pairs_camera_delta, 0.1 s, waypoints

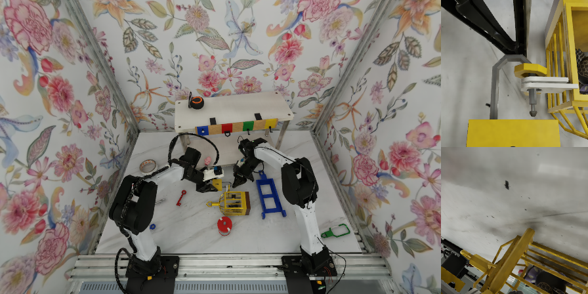R 65 184 898, -52 78 35, 86 45 25, 0. L -25 177 885, 71 43 55, 4 76 -65, 54. Camera 878, -1 -64 -77

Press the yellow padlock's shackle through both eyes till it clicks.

R: position x=-19 y=+0 z=+0 rotation rx=+0.0 ry=+0.0 rz=-0.2 | L: position x=+13 y=+0 z=+2 rotation rx=-0.1 ry=+0.0 rz=+0.0 grip=-41
